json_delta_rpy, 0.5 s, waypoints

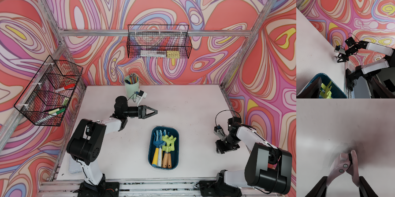R 189 -373 36, -1 -2 -100, 19 -98 2, 50. L 333 18 226, 1 -100 -1, -63 -1 78, 81. Camera -116 61 887, 63 -1 -77, -1 -100 0

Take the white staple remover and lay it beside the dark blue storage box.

{"right": {"position": {"x": -12.1, "y": 0.0, "z": -14.4}, "rotation": {"roll": 0.7, "pitch": 3.8, "yaw": 0.9}, "grip": 0.74}, "left": {"position": {"x": 0.1, "y": 0.0, "z": 0.2}, "grip": 0.85}}
